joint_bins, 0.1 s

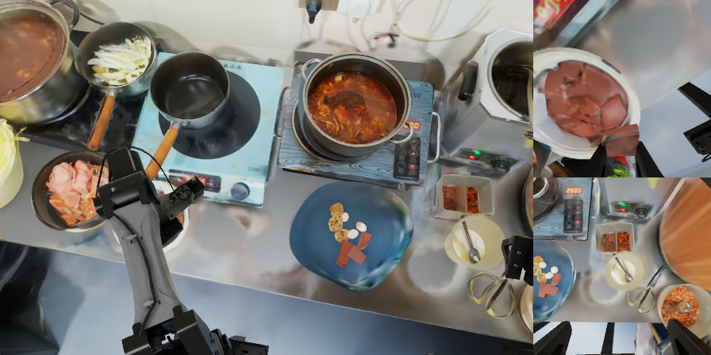R joints -14 76 99 -84 -5 -13, 272 -277 321, 49 -1 -87, 0 -100 2, 92. L joints 32 90 78 -77 2 70, 234 378 149, 1 -2 -100, -61 -79 1, 26. Camera 89 139 1018, 32 5 -95, 17 -99 0

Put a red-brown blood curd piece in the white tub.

128 128 128 128 128 128 255 130 133 128 132 127 128 70
